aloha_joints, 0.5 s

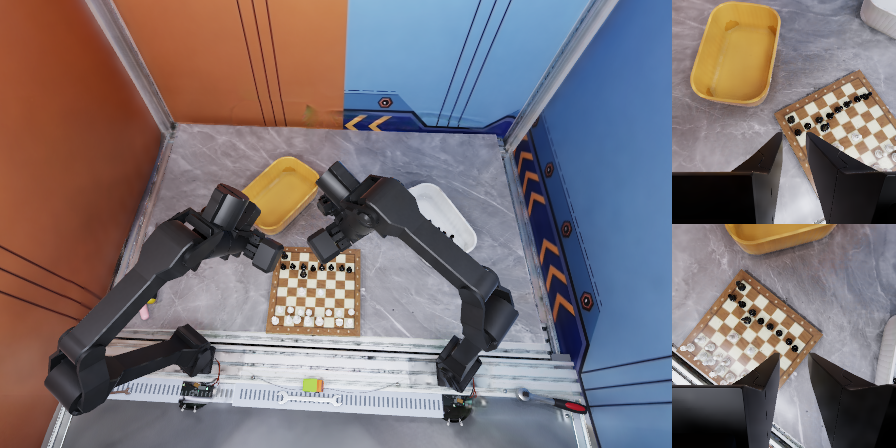R joints 50 98 106 -79 4 10, 244 -32 244, 25 21 -94, 63 -77 0, 21. L joints -34 63 69 -62 -3 -5, 232 164 233, 49 -25 -83, -46 -89 0, 17. Camera -105 -19 940, 47 1 -88, 5 -100 1
[-0.588, 1.108, 1.201, -1.081, -0.060, -0.090, 0.20, 0.876, 1.710, 1.851, -1.384, 0.063, 0.177, 0.25]

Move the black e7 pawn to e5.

[-0.083, 1.148, 1.151, -0.858, -0.025, -0.028, 0.20, 0.907, 1.940, 1.634, -1.099, 0.000, -0.009, 0.24]
